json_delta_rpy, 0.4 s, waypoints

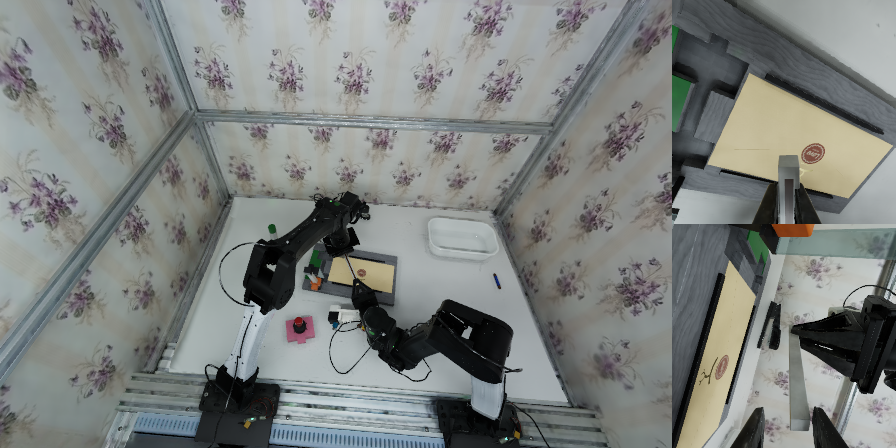R 306 11 103, 93 33 -14, 5 27 96, 30. L 417 57 103, 12 -19 -98, 37 -90 22, 12. Camera -127 58 889, 65 4 -76, 7 -100 1

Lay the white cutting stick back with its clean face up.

{"right": {"position": {"x": 5.3, "y": 4.6, "z": 4.7}, "rotation": {"roll": 1.1, "pitch": -0.2, "yaw": 0.8}, "grip": 0.21}, "left": {"grip": 0.09}}
